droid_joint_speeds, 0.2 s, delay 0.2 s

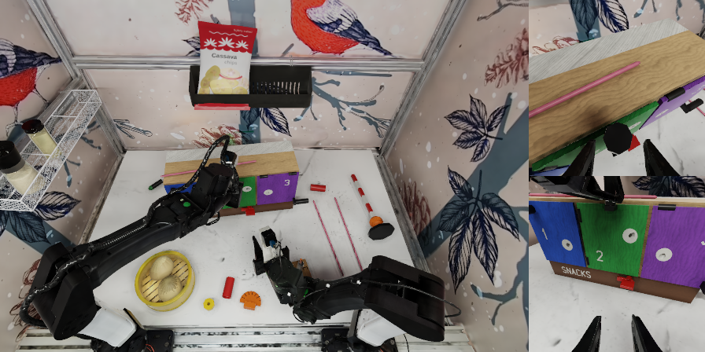R joints 65 85 19 53 41 8, 249 -34 147, 91 38 -18, 39 -92 0, 26. L joints -40 88 69 -14 -17 -11, 383 43 238, 80 -28 -53, -34 -94 0, 41. Camera -116 -31 883, 63 -2 -77, -1 -100 2

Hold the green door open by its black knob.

[0.00, 0.00, 0.00, 0.00, 0.00, 0.00, 0.72, 0.01, -0.02, -0.02, 0.01, 0.03, 0.01, 0.53]
